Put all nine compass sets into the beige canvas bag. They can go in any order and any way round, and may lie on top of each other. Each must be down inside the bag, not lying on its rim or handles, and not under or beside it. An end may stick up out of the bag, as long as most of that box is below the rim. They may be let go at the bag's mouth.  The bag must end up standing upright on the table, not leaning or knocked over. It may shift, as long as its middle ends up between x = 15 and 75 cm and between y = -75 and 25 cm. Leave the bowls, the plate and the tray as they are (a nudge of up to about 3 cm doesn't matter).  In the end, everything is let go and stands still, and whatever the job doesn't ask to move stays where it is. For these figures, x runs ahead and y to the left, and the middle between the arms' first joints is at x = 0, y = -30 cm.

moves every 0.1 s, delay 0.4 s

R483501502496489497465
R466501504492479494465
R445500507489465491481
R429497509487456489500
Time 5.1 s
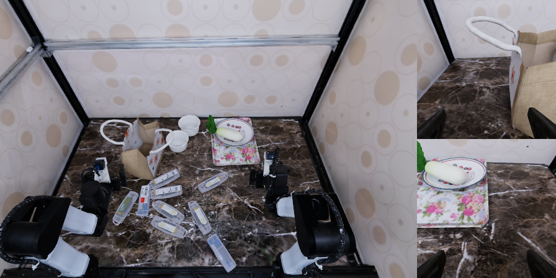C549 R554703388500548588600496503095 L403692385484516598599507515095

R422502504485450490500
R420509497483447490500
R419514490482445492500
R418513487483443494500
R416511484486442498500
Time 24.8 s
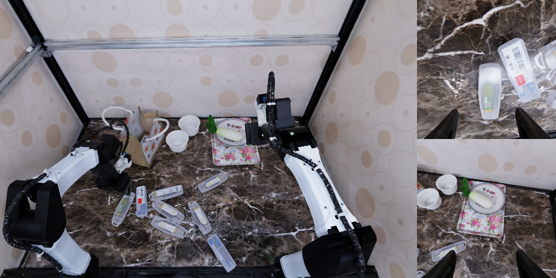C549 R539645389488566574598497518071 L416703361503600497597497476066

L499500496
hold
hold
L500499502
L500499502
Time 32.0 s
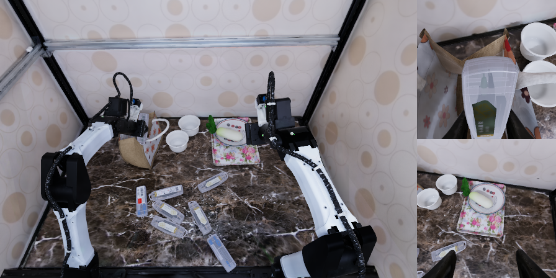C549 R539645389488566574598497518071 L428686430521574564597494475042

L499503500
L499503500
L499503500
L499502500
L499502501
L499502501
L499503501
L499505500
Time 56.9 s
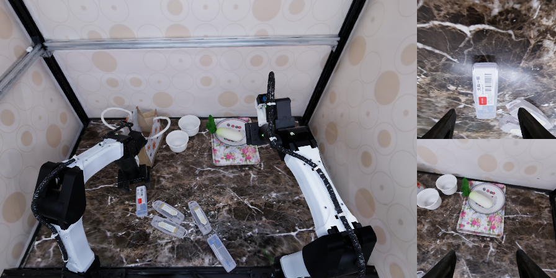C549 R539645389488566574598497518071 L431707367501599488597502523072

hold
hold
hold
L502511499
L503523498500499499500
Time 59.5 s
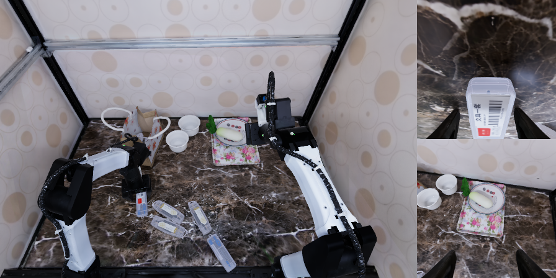C549 R539645389488566574598497518071 L431720364500599485597503525044

L497466506502500500477
L491445520508497498490
L484428534514495497490
L478420546521496497490
L474420551523498498490
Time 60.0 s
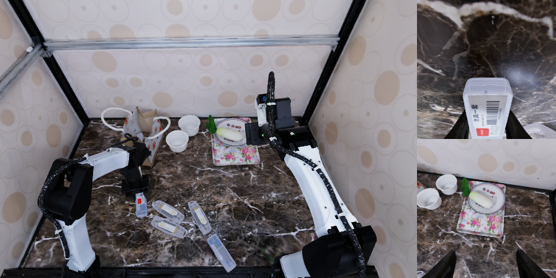C549 R539645389488566574598497518071 L431718364500599484597504525039

L476425553524503501490
L478429555525507503490
L480432560527511506490
L481437564527513509490
L484444569527514512490
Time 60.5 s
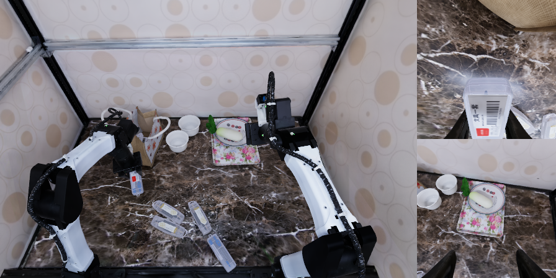C549 R539645389488566574598497518071 L426693382506600507595493530039

L486447571527514514490
L489450575528513514490
L490449579530511514490
L493459579530508512490
L496468577528506511490
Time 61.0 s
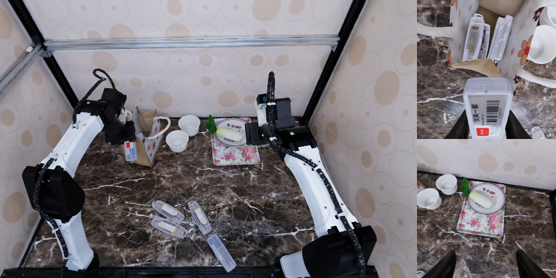C549 R539645389488566574598497518071 L423671406503592538599491513039

L497482567523504510490
L499489561521502508490
L497505539512501507490
L495513523505499506490
L494521509505499504490
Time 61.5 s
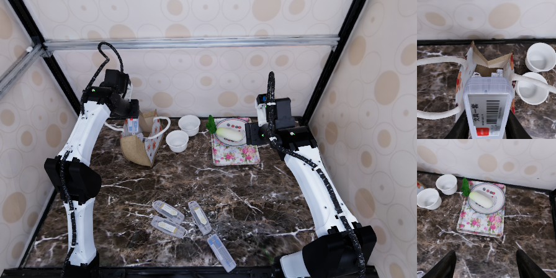C549 R539645389488566574598497518071 L424663433500579562600500500039

L494531501505499503490
L495530497507500502490
L496500507516500501490
L498471518523500500490
L497467517522500500490
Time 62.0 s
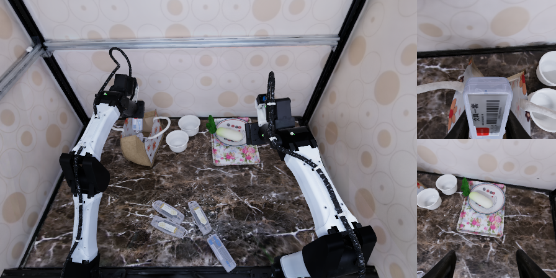C549 R539645389488566574598497518071 L423683436495583555600506500039

L497472516517500501490
L496473515514500501490
L496474513511500502490
L496474511510500502490
L496475510509500502490
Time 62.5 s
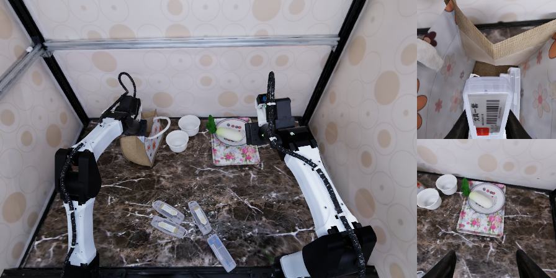C549 R539645389488566574598497518071 L423693434496581559600505500039

L495475510509500502490
L496476509509500502490
L496478507508499501490
L498481505506499500490
L498488503503499500490
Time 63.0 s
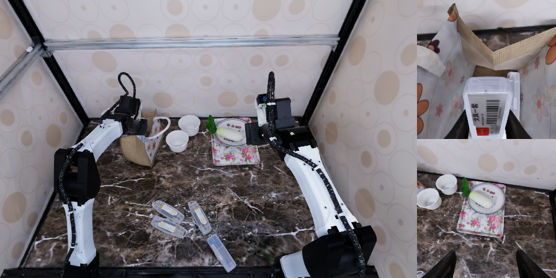C549 R539645389488566574598497518071 L423692435496579561600506499039

L499496501
L500501501
hold
hold
hold
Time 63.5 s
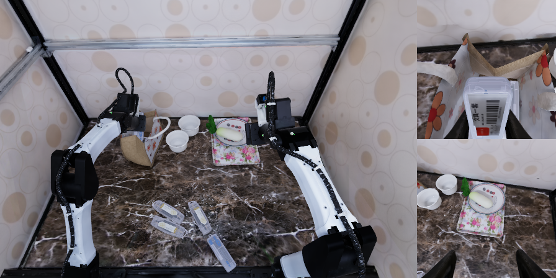C549 R539645389488566574598497518071 L422686437495574567600507500039

L500503500
L500506499
L500507499
L500507499
L500506499
L501506500
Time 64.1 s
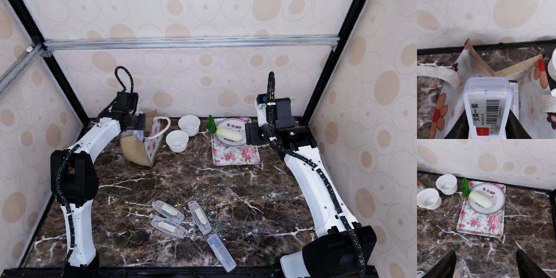C549 R539645389488566574598497518071 L423685437495574567600507500039

L500506500
L500505500499500500522
L500505500499500500522
L501487494499500499518
L502470489
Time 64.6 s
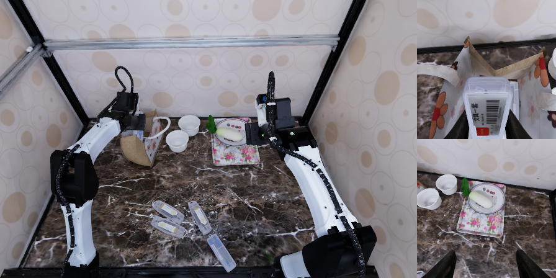C549 R539645389488566574598497518071 L422685437495574567600507500039

L508459473497498494500
L514454459494496490500
L526458436489494483513
L537459423486492478513
L546474415482490477507
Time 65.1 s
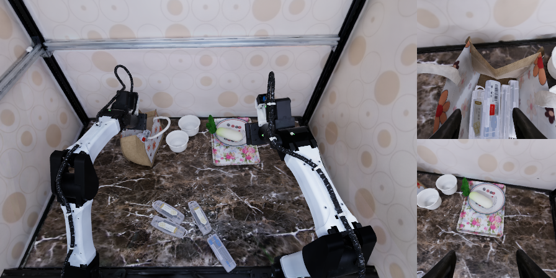C549 R539645389488566574598497518071 L422682436495575566600506501059

L549494410476489477500
L551518413471489481500
L551532416468488485500
L550538420467488489500
L549537422468487493500
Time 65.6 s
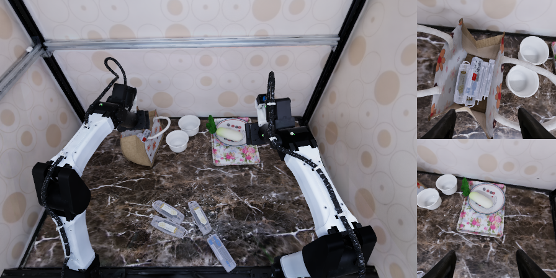C549 R539645389488566574598497518071 L435667413506583556599486510071

L548537425470487496500
L547541427470487500500
L545548427470487503500
L543551428470486506500
L541550427472486509500
